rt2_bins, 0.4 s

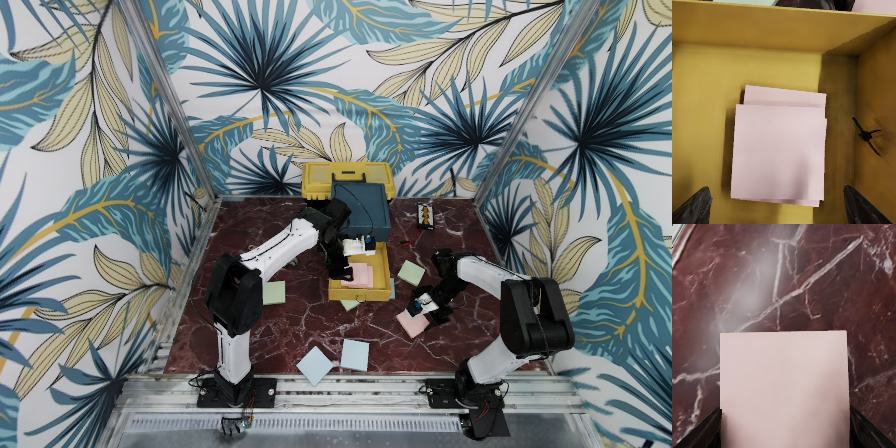R 197 -212 39, -25 41 -88, 88 47 -3, 75. L 308 7 148, -1 -47 -88, -100 -4 3, 82. Camera -131 63 877, 64 -2 -77, 0 -100 2

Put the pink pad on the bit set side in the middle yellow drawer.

0 140 139 213 130 133 92 102 127 171 142 103 123 237 33
